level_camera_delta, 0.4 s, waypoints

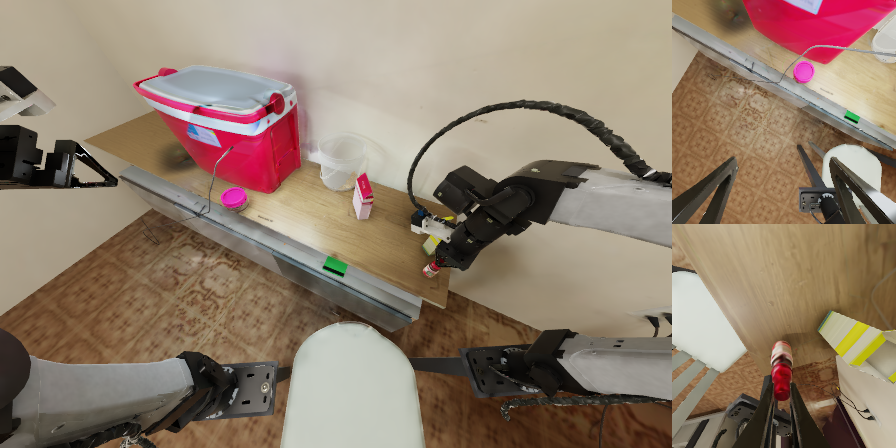R 268 416 194, -1 100 1, 73 0 68, 17. L -397 206 222, -3 88 48, 100 0 6, 93. Camera 511, 2 81 58, 100 -3 0

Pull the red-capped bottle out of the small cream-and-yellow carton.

R498517500499497499496 L500500500
